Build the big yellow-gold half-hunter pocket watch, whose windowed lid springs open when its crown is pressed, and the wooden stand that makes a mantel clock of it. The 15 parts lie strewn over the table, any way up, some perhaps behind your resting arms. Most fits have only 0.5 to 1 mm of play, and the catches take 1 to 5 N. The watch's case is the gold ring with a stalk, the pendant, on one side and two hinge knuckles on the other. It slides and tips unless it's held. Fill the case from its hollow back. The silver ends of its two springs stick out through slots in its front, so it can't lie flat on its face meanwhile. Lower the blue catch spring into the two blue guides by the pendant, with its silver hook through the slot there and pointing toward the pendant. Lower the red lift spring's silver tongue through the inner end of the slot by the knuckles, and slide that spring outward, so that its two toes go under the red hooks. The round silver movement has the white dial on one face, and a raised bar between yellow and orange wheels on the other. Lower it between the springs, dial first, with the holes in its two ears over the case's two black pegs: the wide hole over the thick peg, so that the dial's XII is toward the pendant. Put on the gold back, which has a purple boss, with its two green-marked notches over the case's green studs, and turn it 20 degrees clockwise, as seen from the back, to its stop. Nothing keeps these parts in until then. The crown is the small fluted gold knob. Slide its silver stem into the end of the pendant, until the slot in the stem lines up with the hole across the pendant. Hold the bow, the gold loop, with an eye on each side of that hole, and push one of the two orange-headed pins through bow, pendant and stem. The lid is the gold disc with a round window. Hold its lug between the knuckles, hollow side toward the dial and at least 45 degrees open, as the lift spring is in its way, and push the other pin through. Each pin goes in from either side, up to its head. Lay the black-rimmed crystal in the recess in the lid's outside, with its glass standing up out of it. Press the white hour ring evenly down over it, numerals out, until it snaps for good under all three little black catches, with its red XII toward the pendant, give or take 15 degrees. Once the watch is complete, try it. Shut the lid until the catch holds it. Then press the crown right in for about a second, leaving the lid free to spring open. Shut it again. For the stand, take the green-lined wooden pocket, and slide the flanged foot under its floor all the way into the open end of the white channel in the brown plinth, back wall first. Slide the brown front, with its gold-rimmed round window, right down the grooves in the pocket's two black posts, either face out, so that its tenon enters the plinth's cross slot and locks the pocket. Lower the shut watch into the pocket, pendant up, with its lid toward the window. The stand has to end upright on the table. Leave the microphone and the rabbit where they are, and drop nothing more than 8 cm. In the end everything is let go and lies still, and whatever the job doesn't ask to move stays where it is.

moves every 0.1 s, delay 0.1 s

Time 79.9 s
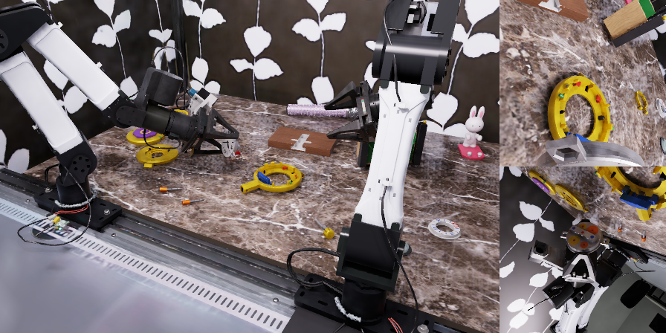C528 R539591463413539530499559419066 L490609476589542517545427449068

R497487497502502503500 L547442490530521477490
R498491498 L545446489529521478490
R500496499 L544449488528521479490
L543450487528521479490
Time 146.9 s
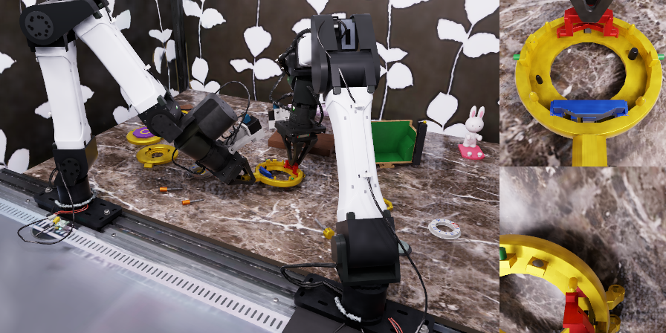C528 R525624478487599495585513550013 L499625464563569536551499414021

R495503496
R496504496499500500490
R496505496
R496506497
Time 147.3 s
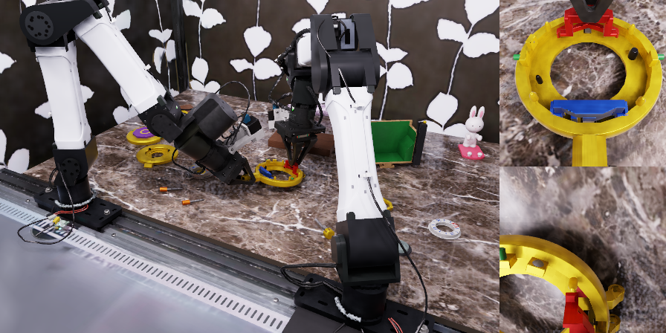C528 R525624478488599496586513550013 L499625464563569536551499414021

R496507497498500500490
R496507496
R495507497
R496507497
R496507497
R496507497
R496507497
R495507497
R496507497
R497507497
R499507498
R500507499
R502507500
R503507500
R505507501
R506507502
R507507503
R508507503
R508507504
R510507504500500500490
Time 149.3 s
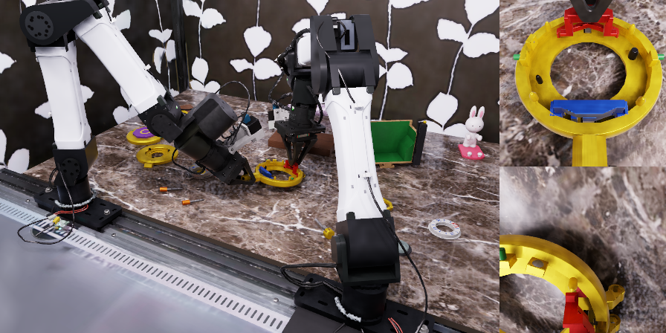C528 R525624478488599495585513550013 L499625464563569536551499414021

R511508505
R512507506
R513507507
R514507508
